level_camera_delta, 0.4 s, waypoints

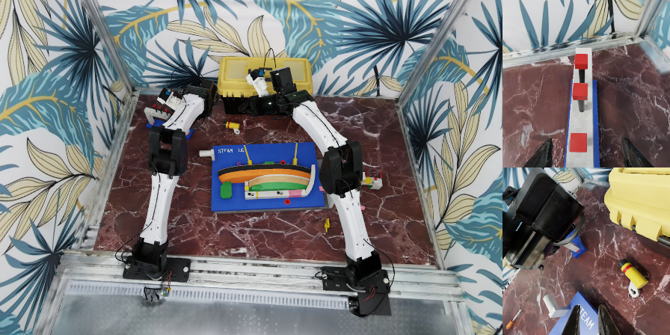R -23 803 695, -80 53 28, 58 56 59, 15. L -296 896 733, -78 56 27, 32 -1 95, 58. Camera 979, 1 87 50, 100 -1 0

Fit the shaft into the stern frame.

R500500500500500500499 L501494496496501501501
